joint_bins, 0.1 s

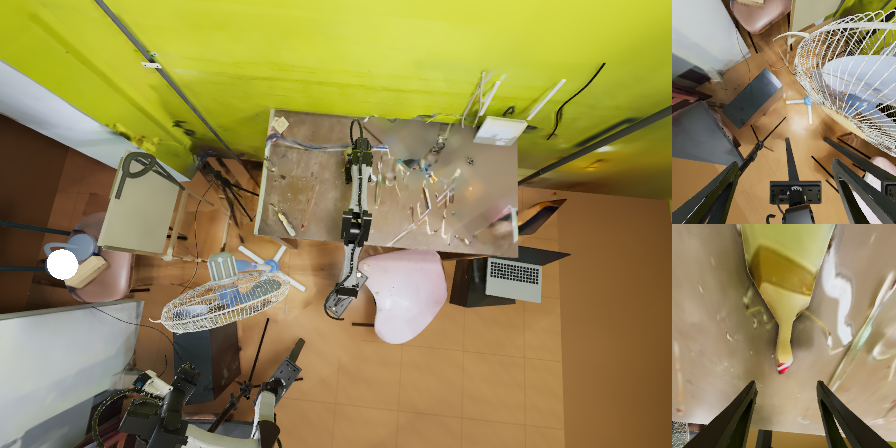R joints -58 138 127 -77 0 -11, 248 -635 74, 2 -2 -100, -74 -67 0, 62. L joints 14 77 97 -85 6 11, 269 279 309, 44 1 -90, 3 -100 0, 93. Camera 73 -265 1254, 11 -14 -98, -80 -60 0

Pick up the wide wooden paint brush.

128 128 128 128 128 128 169 128 128 128 128 128 128 255
